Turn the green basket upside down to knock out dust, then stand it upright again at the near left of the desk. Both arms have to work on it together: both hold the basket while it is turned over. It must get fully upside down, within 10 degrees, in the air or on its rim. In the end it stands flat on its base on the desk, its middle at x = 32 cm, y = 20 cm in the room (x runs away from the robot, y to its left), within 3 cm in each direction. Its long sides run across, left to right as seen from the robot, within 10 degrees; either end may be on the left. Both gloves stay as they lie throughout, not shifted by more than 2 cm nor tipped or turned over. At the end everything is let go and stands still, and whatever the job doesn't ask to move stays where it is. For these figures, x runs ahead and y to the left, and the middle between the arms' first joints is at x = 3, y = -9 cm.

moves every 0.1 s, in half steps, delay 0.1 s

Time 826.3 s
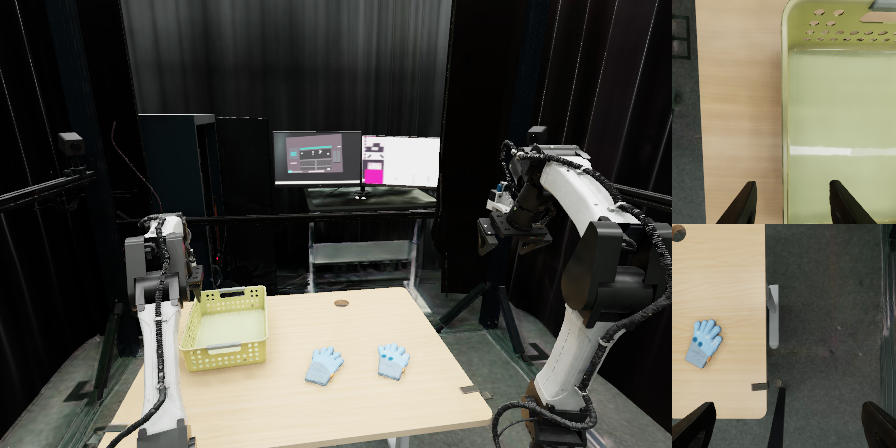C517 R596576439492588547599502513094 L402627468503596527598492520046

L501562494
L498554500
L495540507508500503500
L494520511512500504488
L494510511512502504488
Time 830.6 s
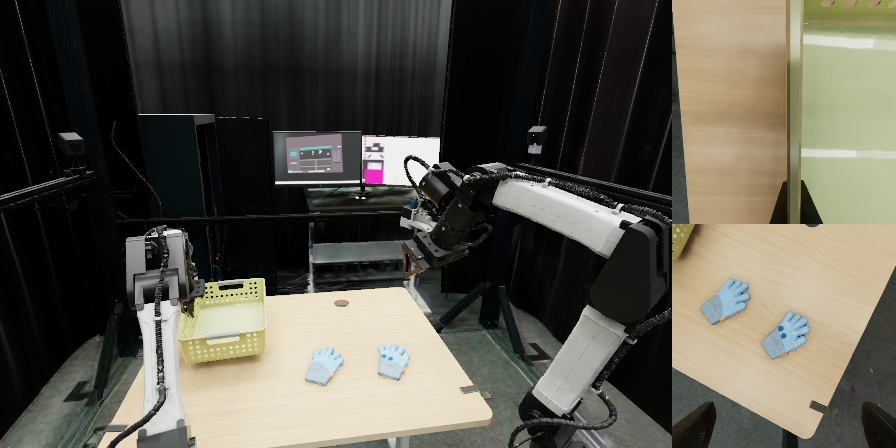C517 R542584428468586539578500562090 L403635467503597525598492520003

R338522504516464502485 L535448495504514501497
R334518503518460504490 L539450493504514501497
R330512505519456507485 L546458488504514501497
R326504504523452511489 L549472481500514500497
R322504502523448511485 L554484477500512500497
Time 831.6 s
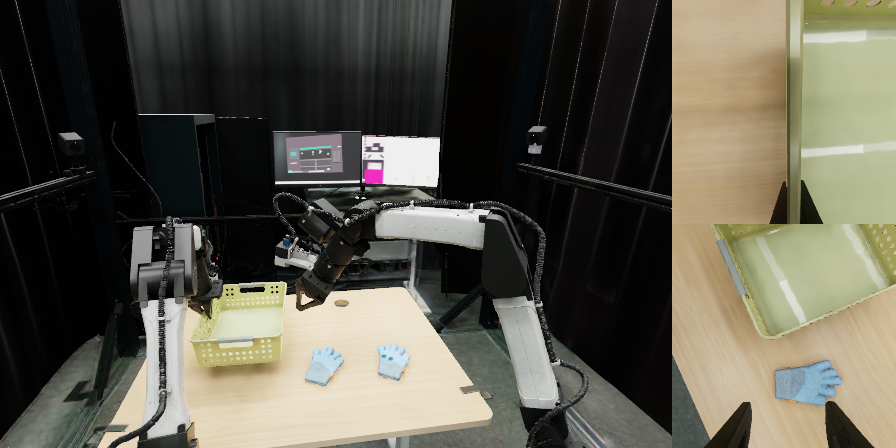C517 R477602425449583522525490596047 L419631459506597523599492508003

R370540492511440510500 L518480504508498501497
R392544493509446507500 L509484505508498501497
R426538492507458505500 L503482508506496501497
R447528491505468505500 L503482508506496501497
R472516486501478504500 L503480508506498501497
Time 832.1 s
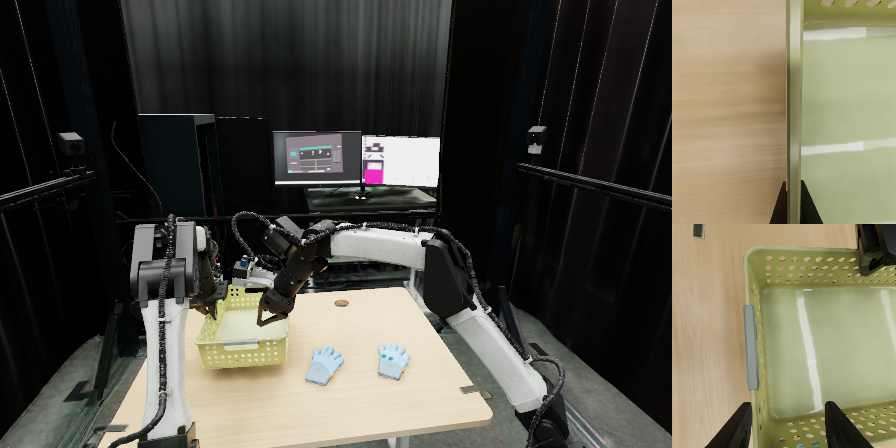C517 R459612426443581511498485599047 L421631458506597524599492509003

R480502487501486504500 L503480508506498501497
R481496489499490506500 L503482506
R483496492499492506500 L501484506
R483498492499492506500 L501490506
R483498492499492504500 L499496504
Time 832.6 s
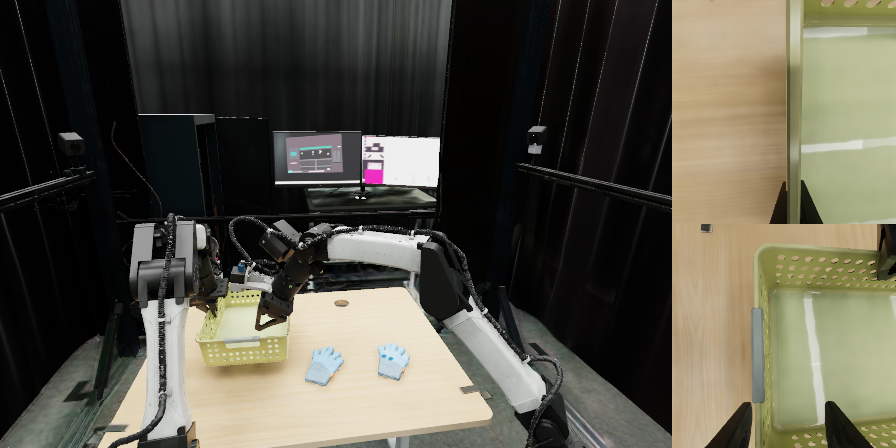C517 R458613426443581509494485599047 L422629459506596526599492509003

R485498494499494504500 L499498504
R489500494 L499498504
R495506493 L499498504
R497504495 L499498504
R498504500 L499498504
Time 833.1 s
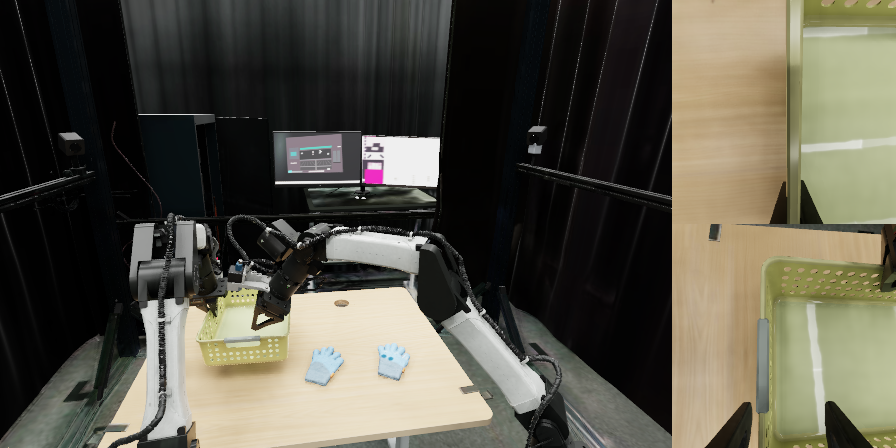C517 R456613425441580507492485599047 L422629459506596526599492509003

L499498504
L499498504
R500496502
hold
hold
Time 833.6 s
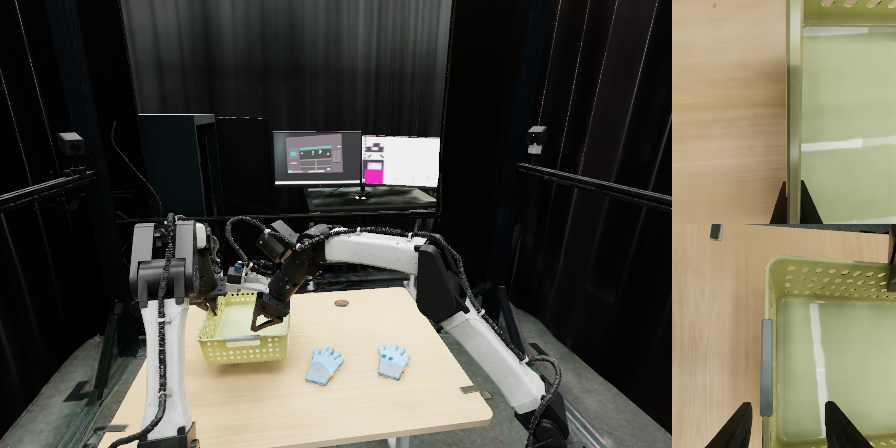C517 R456613425441580507492485599047 L422629460505596527599492509003

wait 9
R498512498
R495522493
R493542489
R494562485
R496562487
R495544495
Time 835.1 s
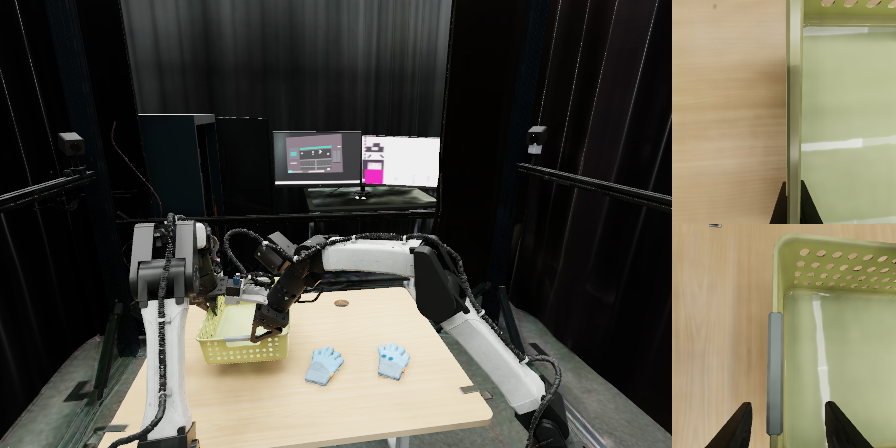C517 R456623423443582505490487599047 L422629460505596527599492509003

R492522503505504507488
R495512503505504509488
R495498503503504506493
R500492502503504505500
R500480502503504506500
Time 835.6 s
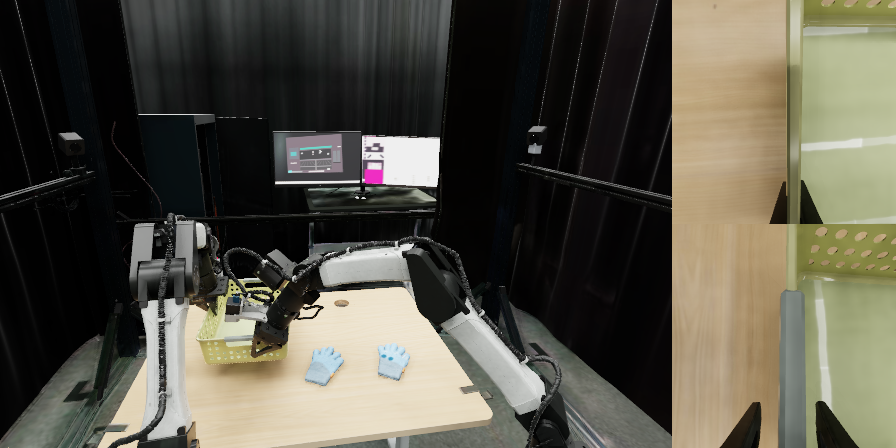C517 R455629423442582506490486599035 L422629460505596527599492509003

R500482502503504505500
R502484500
R504484499
R506486499
R504482499
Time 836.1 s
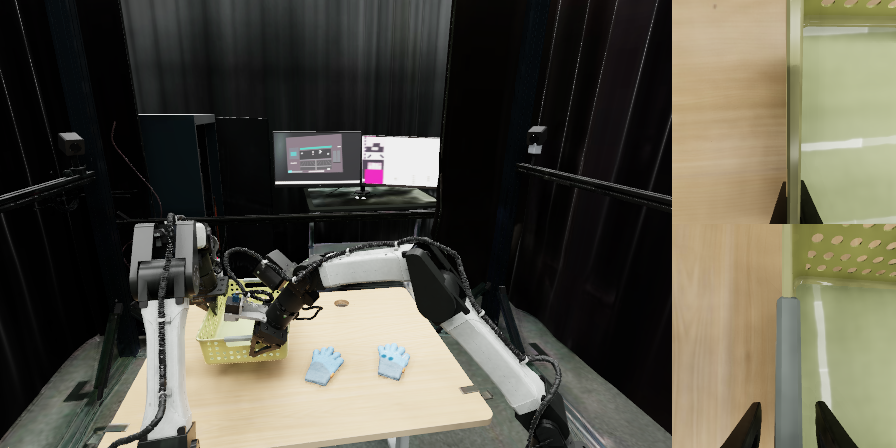C517 R455630422442581506491486599035 L422629460505596527599492509003

R504478501
R502478502
R502482502
R502488502
hold
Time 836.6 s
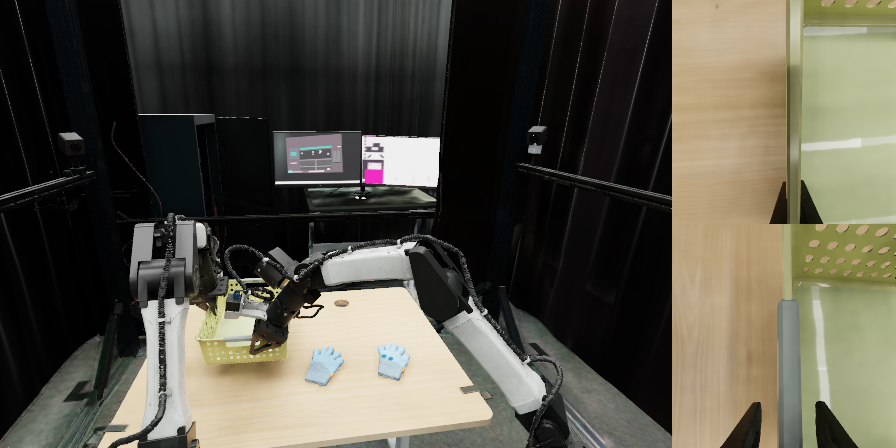C517 R455627422441580507492485599035 L422629460505596527599493509003

hold
hold
hold
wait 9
R500504500500500500466
R500504500500500500466
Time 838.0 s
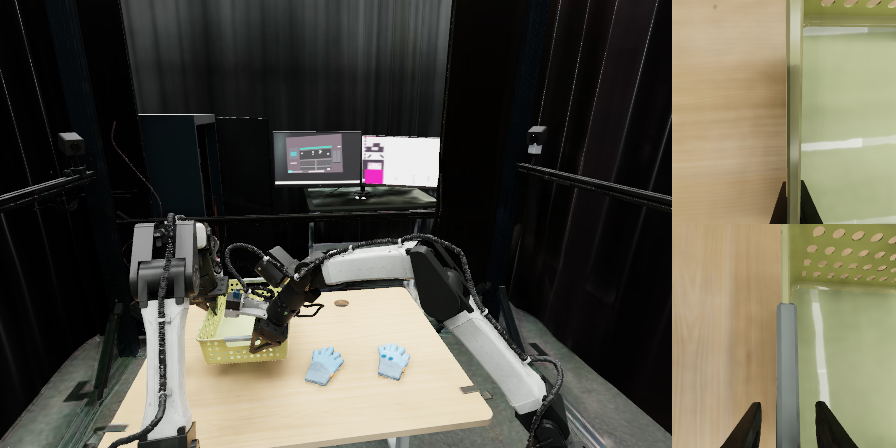C517 R455627423440580507492485599014 L422629460505596527599492509003

R500502500500500500487
hold
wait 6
R500494502500502502498 L498488500502500502497
R500484502504500503498 L498476502
R499472504511500506498 L497450504511500506497
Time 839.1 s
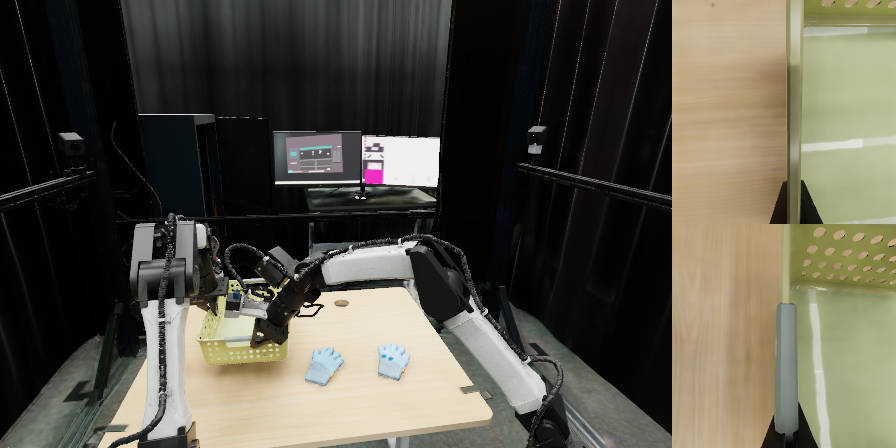C517 R455627423440580508491484598003 L422629460505596526599492509003

R497460506517500508498 L497426504517500508497
R503448510531498512498 L501394504531498512497
R503432519544496518498 L503354508544496518497
R511418534560494520498 L512314514561494523497
R516414545570492522498 L518300517572492522497
